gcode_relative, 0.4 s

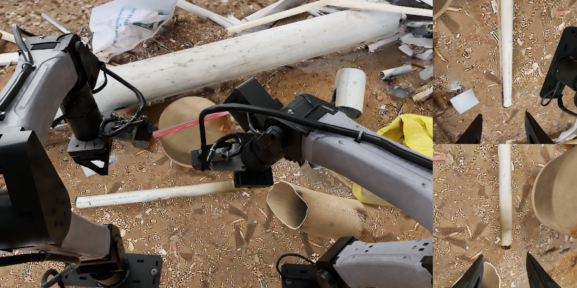R 180 -23 123, 14 31 -94, 97 15 19, 45. L 185 250 136, -18 -6 -98, -97 -16 19, 45. Camera -125 2 699, 54 3 -84, 6 -100 0

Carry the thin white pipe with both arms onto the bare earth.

T1 G91 G1 X0.1 Y0.7 Z-2.9 A-0.1 B0.2 C0.0 S45.4
T2 G91 G1 X-1.3 Y-0.1 Z-2.5 A0.0 B0.2 C0.0 S45.0
